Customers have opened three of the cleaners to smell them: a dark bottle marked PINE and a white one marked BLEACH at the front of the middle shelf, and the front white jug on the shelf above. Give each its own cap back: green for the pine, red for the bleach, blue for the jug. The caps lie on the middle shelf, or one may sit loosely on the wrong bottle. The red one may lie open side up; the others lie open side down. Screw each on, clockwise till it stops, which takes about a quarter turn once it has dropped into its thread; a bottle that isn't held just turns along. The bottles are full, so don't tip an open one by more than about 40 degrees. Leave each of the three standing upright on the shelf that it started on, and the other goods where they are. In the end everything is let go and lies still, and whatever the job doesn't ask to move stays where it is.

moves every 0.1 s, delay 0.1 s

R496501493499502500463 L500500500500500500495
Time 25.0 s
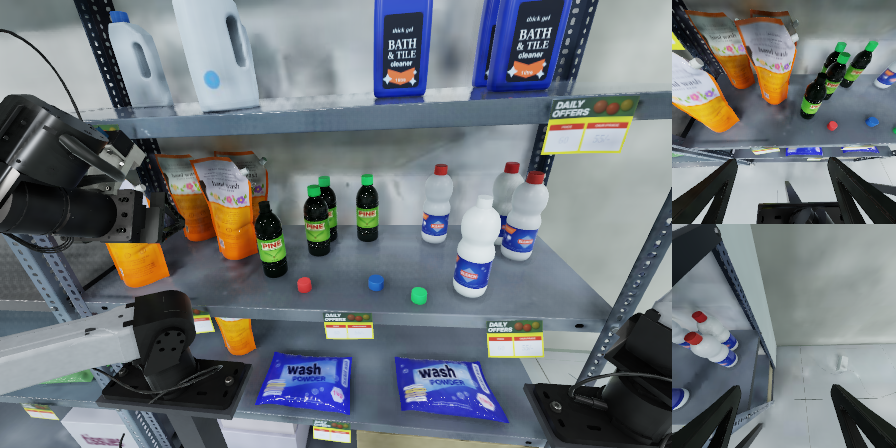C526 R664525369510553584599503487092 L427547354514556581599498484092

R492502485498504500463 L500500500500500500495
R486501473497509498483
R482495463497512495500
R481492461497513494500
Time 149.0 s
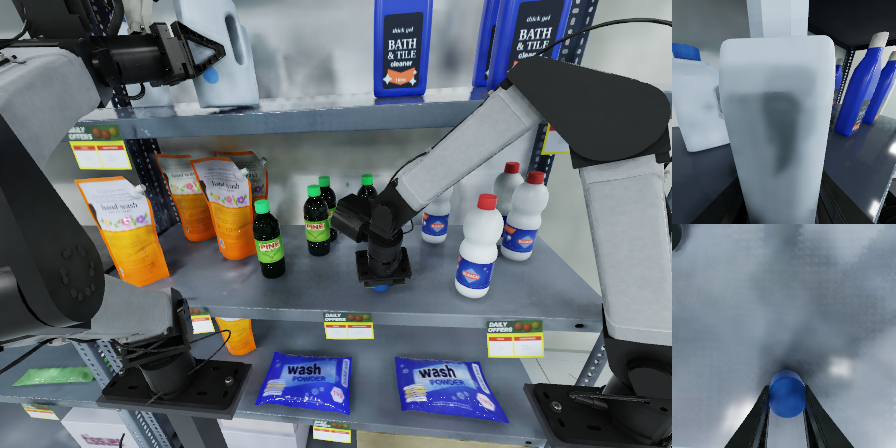C526 R518600382503588548600496501033 L453486388567495574574493433051

R490470489507491501490 L524469448510506503490
R494475486506490500490 L526473444509508503490
R497479485505490499490 L526478444508508503490
R496479486505489499490 L526482444507509503490
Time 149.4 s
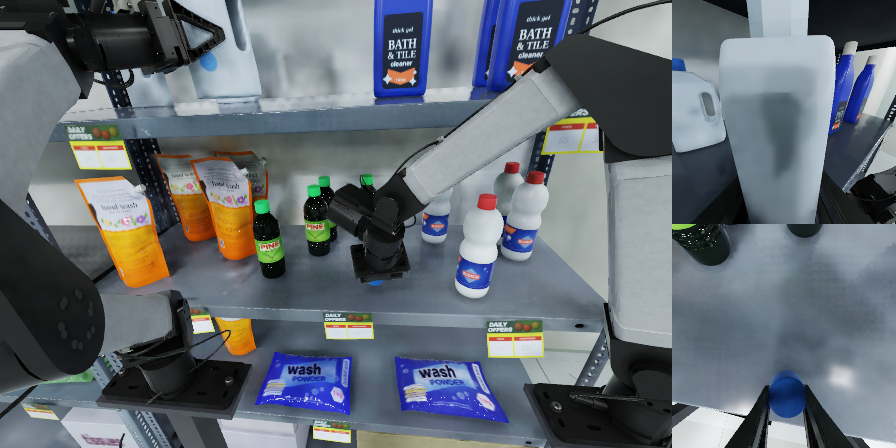C526 R514594378497585552599497510033 L459482375570494571571495430051

R496482491505492500490 L518486461506506502490
R496481492504491500490 L517490462506506502490
R496480491504490500490 L517495460505506502490
R496477488504488500490 L520499453505507502490
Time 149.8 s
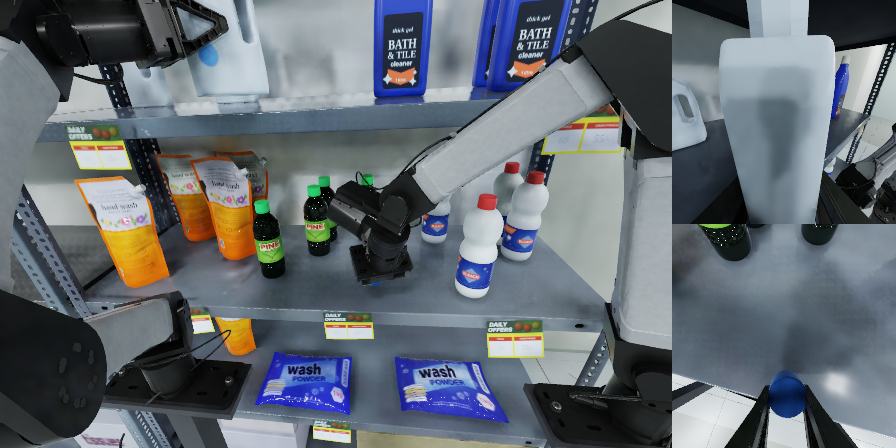C526 R513590373493584554598495520033 L465482362574494567567497425051

R496480491503491501490 L517497462505506502490
R496481491502491501490 L515507468503506503490
R496482489502489500490 L512517473500505503490
R495479486501487500490 L513524471501505504490
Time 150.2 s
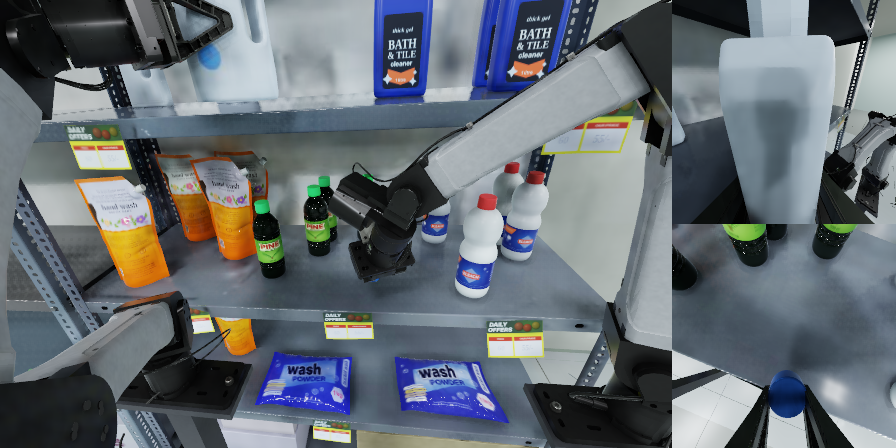C526 R511586371488582556596495528032 L470484351579495561561500421051

R496482488501490500490 L509517479504504504490
R496483488500490501490 L508521485505505505490
R495484486500488501490 L507530490503505506490
R495481484500487501490 L507540490501506507490
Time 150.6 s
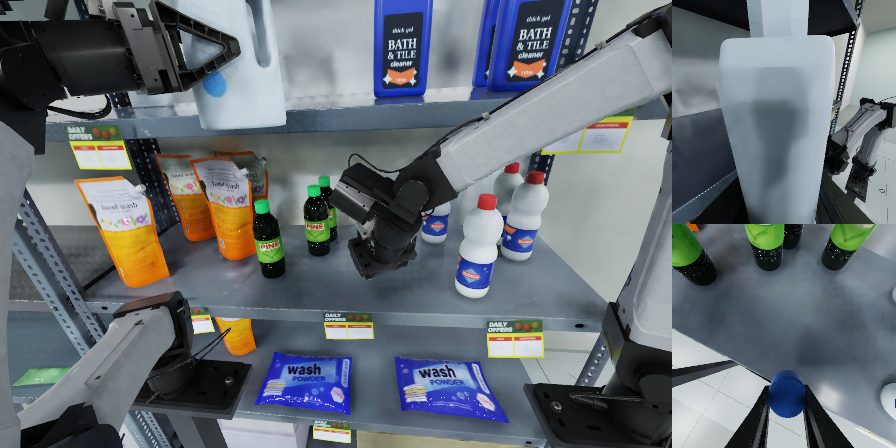C526 R510581368483581556592494538032 L474494344582498557557501418051

R496485486499489500490 L506527491503506506490
R496485486499489500490 L505526494506506507490
R495485485500488500490 L504532497506507506490
R493480483501486502490 L505542498504508506490
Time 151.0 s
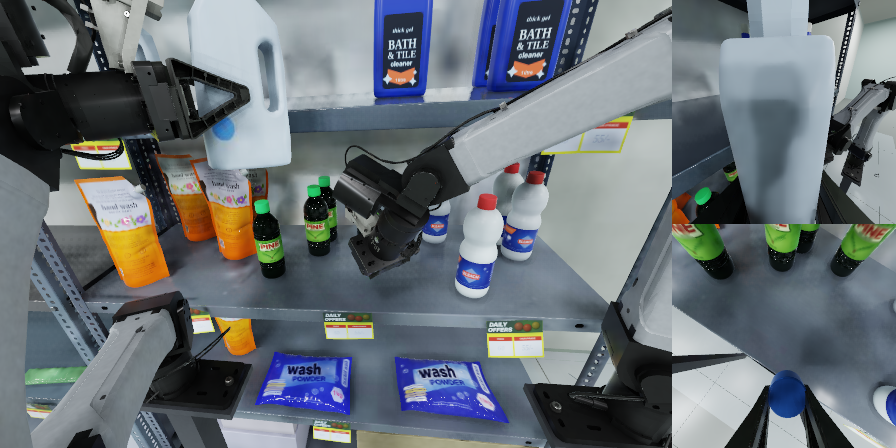C526 R509578364479581555588492546032 L474505343584503555555503416051

R495483486500489502490 L504530497504507505490
R496485485500489501490 L504527497506508505490
R496486484499488500490 L503530500507508505490
R495483482500486500490 L502540503505508505490
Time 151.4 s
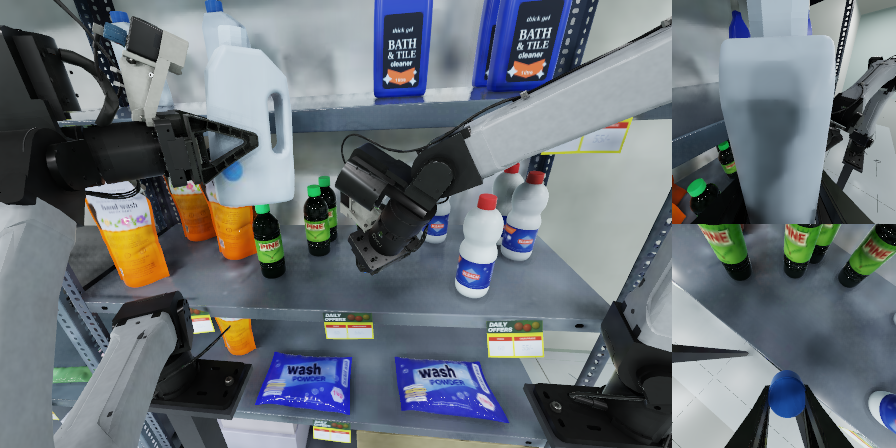C526 R508574361474580554584492554032 L475515344585506552552505415051

R496485486500489501490 L503528501504508504490
R495484486500489502490 L502526503505508503490
R495483485500488501490 L501527505507508503490
R494481482500486501490 L499535509505508502490
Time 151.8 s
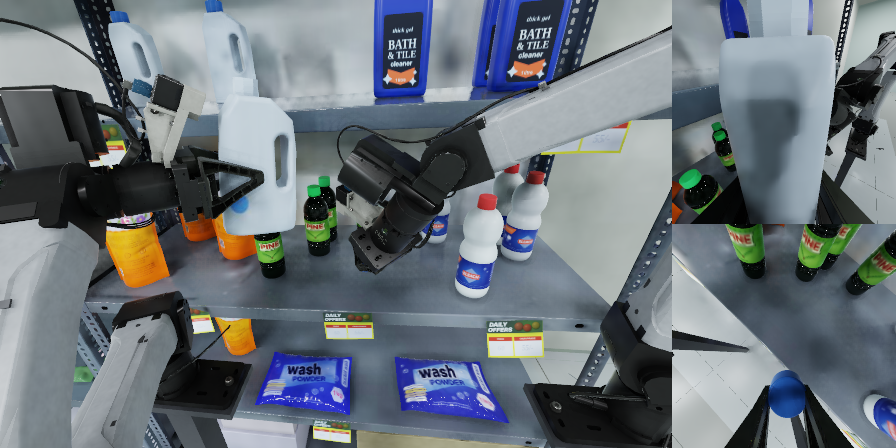C526 R507571358469580552578490561032 L474527347586509550550505413051

R494483485500489502490 L501523504505507501490
R493481486500489503490 L501521505505508501490
R493480485500488503490 L501523507505509501490
R492477483500486503490 L499532512502510501490
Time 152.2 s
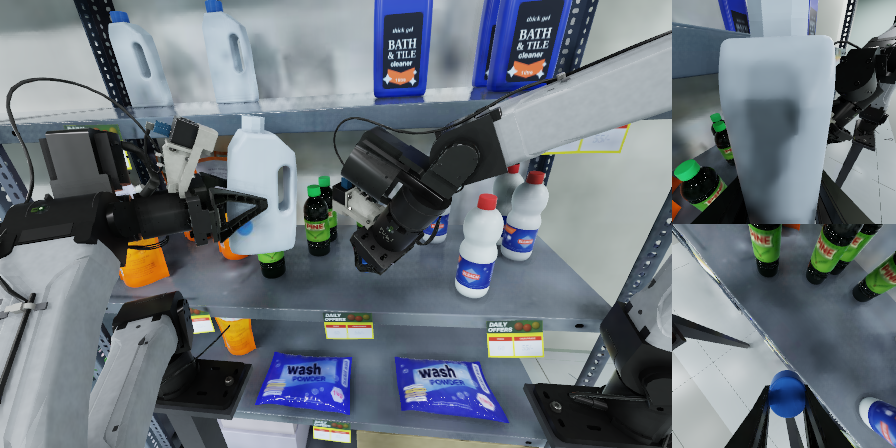C526 R506569353465580549571489569032 L472539352587512549548507413051

R492478486500488503490 L500523507502509500490
R491477486501488503490 L504523506502514500490
R490473485501486504490 L508525505503518500490
R489469484501486505490 L509528505501520500490
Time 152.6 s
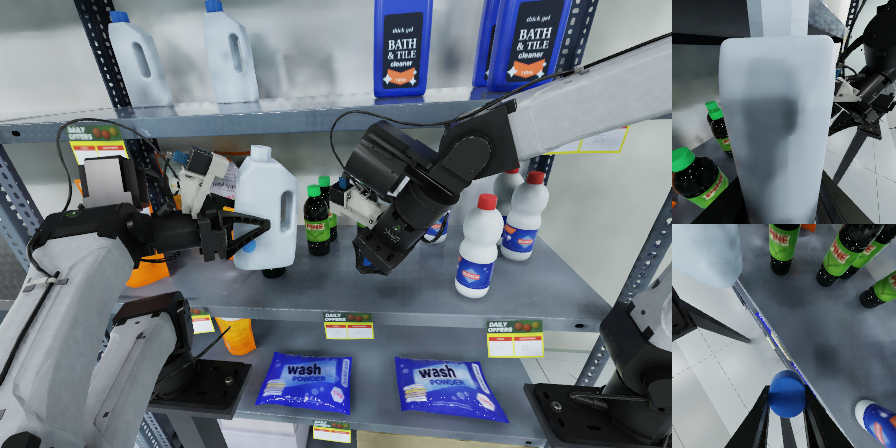C526 R506567349462581545563487576032 L471550358589516542542505409051

R487464482502483506490 L514531501501523500490
R486463480502481506490 L519529495505527500490
R488469483502485505490 L517515490507523497490
R488468482502484505490 L518512484508523494490
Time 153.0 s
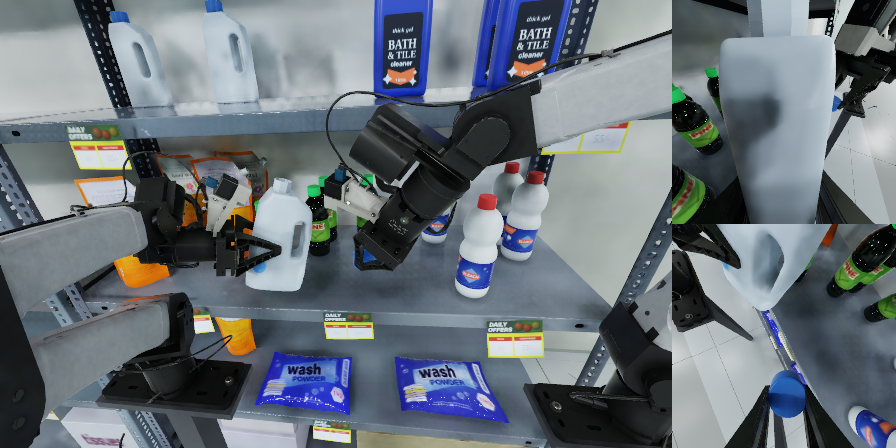C526 R505562344455579541552486584032 L475565360593527523524497403051

R488468480502483505490 L522510480510526492490
R489470484501486506490 L519504480506523490490
R488468482501484506490 L518505474503523489490
R488468480501483505490 L519504470505524488490
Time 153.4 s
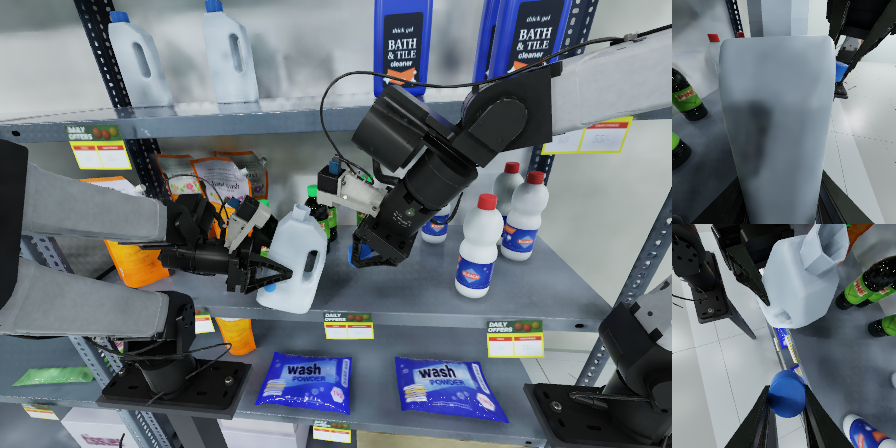C526 R503558341451579537543485589032 L479573357595531507507500400051

R489470482501485505490 L517497473505521486490
R488469481501484506490 L516496470504521485490
R488471481501484506490 L516493468504521484490
R488472481501485506490 L515491469502519483490
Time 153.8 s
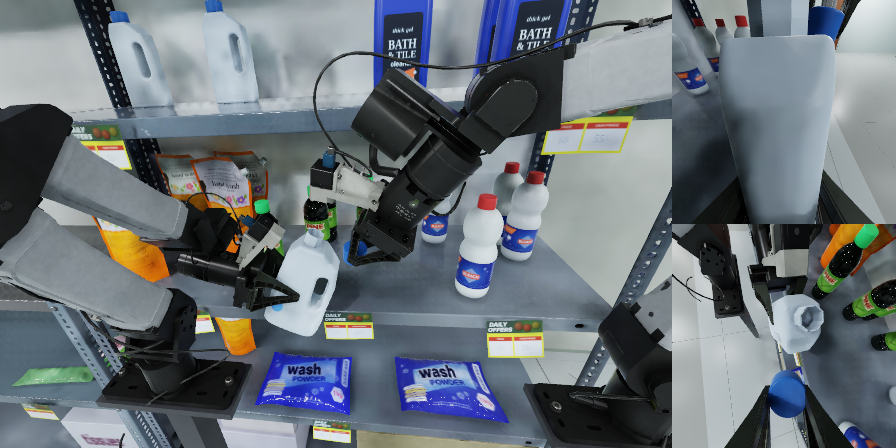C526 R501555336447579532531483594032 L484580350593534487486502401051

R489473482501486506490 L512488471500517483490
R490474483500487505490 L510485473497515483490
R490475484500488505490 L509483475497514483490
R490476486500489505490 L508481478497512483490
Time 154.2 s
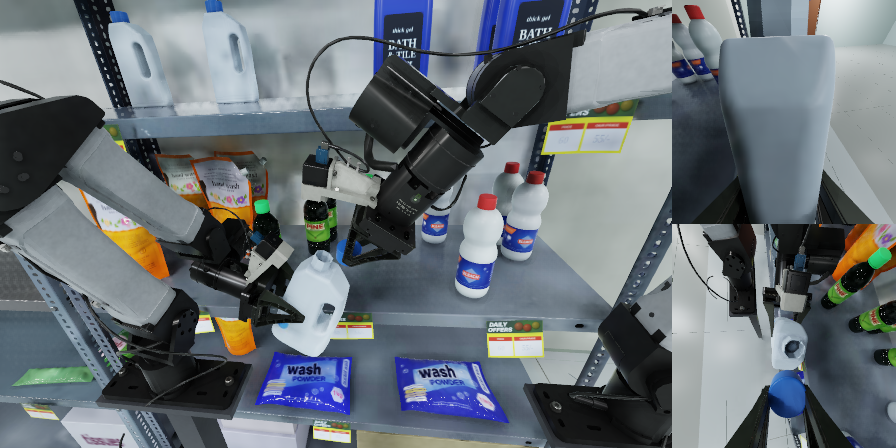C526 R499552332443578526520482596032 L487584342589535471468505405051

R491480487500490505490 L507480481497510483490
R492481488499492504490 L507478484496509483490
R491482488499492504490 L507478485495508483490
R490482488499491505490 L507478485495508483490
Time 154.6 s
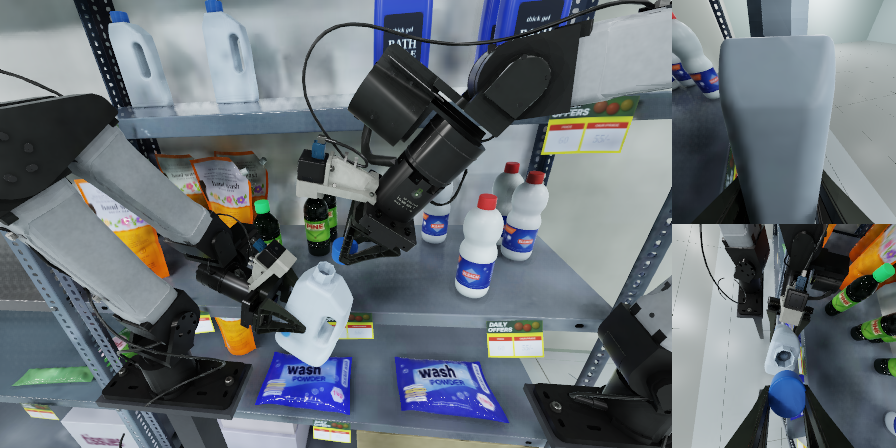C526 R498550330441577524515482597032 L488586339587535465461507408051

R489484487499490504490 L506477485494508483490
R489485488499491504490 L505477484492507484490
R490485490499493504490 L504475488493505484490
R492486492499495504490 L504474491493503484490
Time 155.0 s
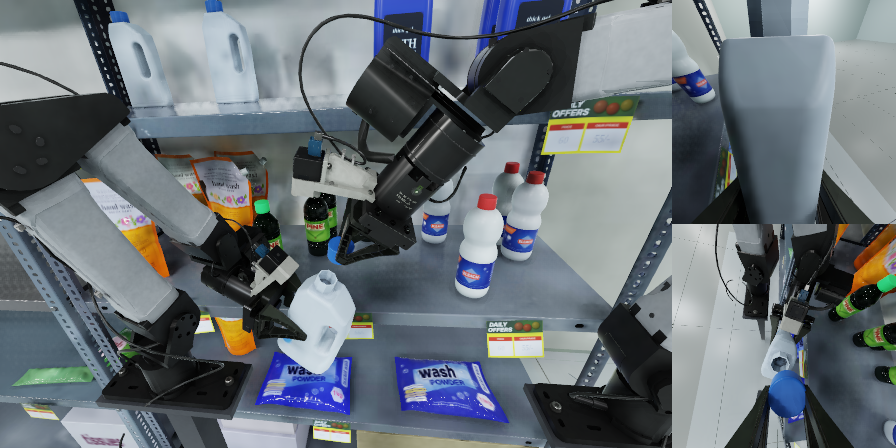C526 R497549328439577520509481598032 L489587336585535461455508411051

R493486493499496504490 L504474492492503484490
R493486493498496504490 L504474492492503484490
R493486494498497504490 L504474492492503484490
R495489495499497503490 L504474492492503484490
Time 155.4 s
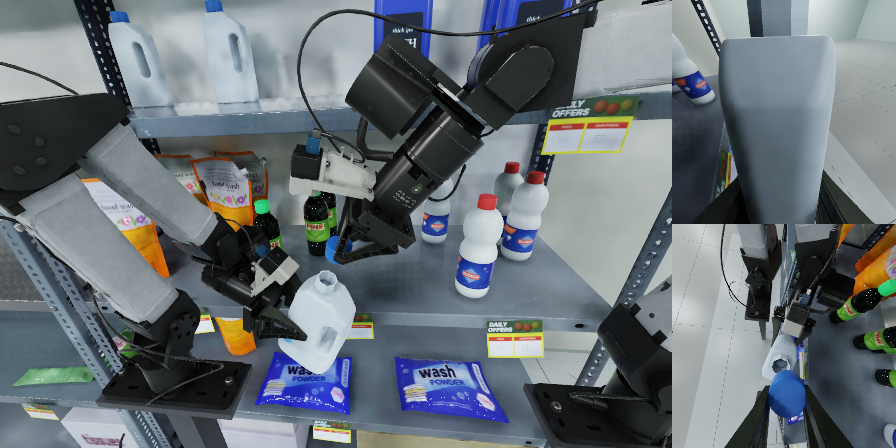C526 R496548327438576519508481598032 L489587336585535460455509411051

R498495496 L503474493492502485490
R499498497 L503476493493502485490
L502478494493502487490
L502481494494502489490
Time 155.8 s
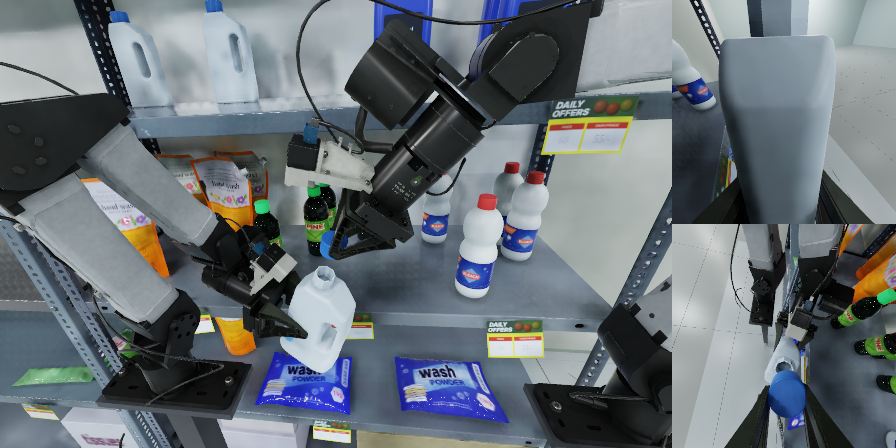C526 R495545326436575517506482598032 L490584336587529459455510411051

L502484496495501491490
L502487498496501492490
L500491497496501495490
L500494498497501497490
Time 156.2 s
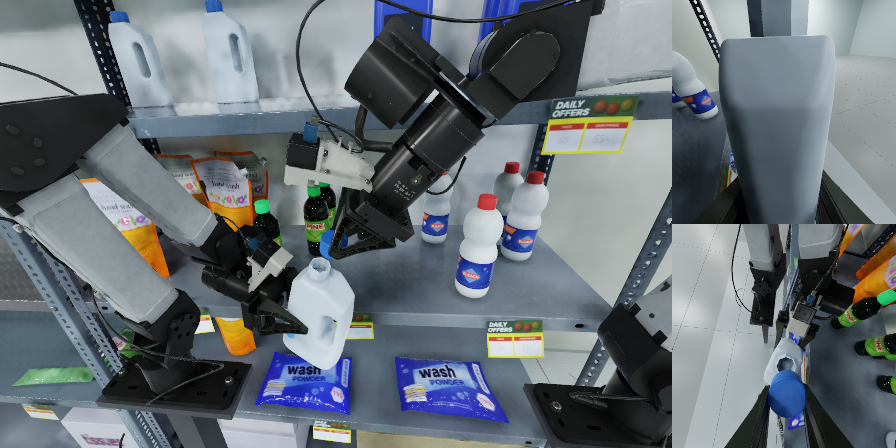C526 R495546326436575517506482598032 L490581335588522457454509411051

L500497500
L501498502
L501498502
L501498502
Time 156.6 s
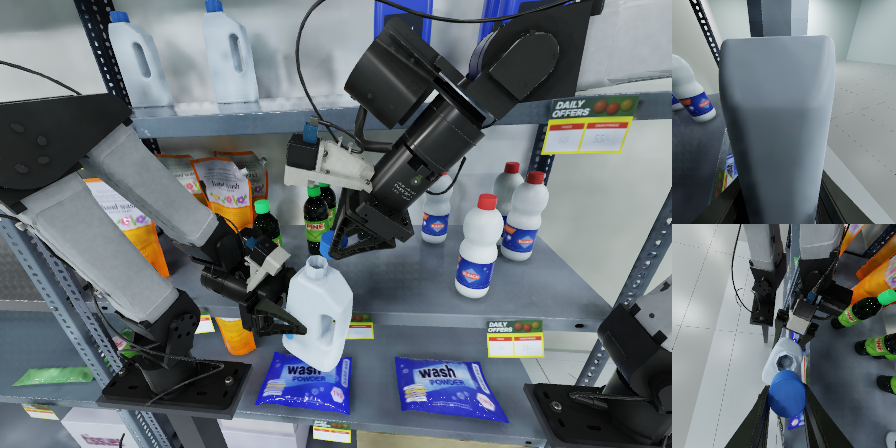C526 R495546326436575517506482598032 L490580334588520456454508412051

L501499502
L501499502
L501499502
L501498502
L501498502
L501499502
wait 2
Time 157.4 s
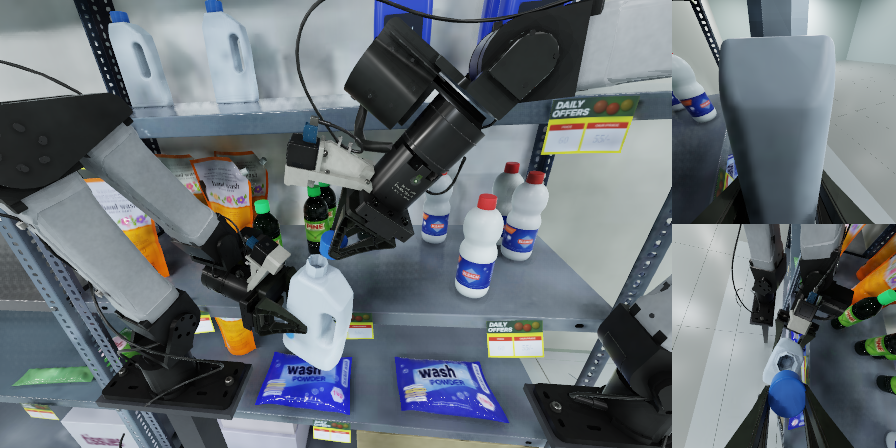C526 R495546326436575517506482598032 L490580334588520456454509412051

hold
R495502501
R491503501
R489503501
R489502502
R489499502
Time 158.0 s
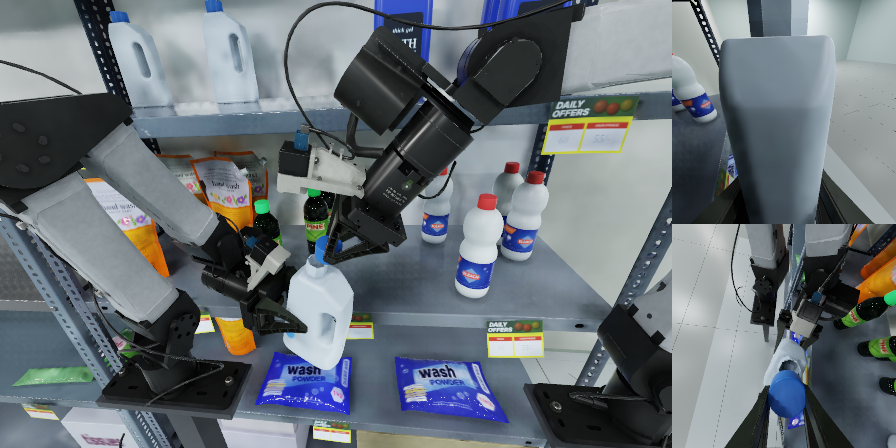C526 R493547326437576516505483598032 L491580334588520456454509412051

R492499502
R494501502
R496503502
R497503502
